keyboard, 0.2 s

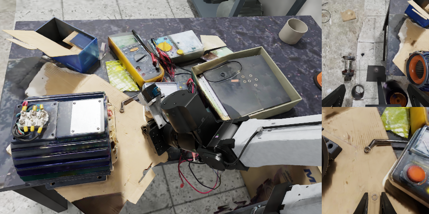R 36 526 261, -52 72 47, 73 10 67, 21. L -386 252 145, -12 89 45, 97 0 25, 95. Camera 555, 11 85 52, 99 -13 0

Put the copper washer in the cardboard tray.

R> d2 f6 s1 k1 l1
